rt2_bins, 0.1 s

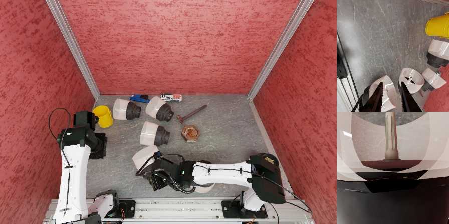R 116 101 84, 19 49 -85, 49 -80 -35, 76. L 198 339 225, 30 5 -95, 95 6 30, 31. Camera -116 59 882, 62 -1 -78, 0 -100 1

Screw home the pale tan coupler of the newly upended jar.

0 128 128 128 128 129 128 100 128 128 128 128 128 128 171
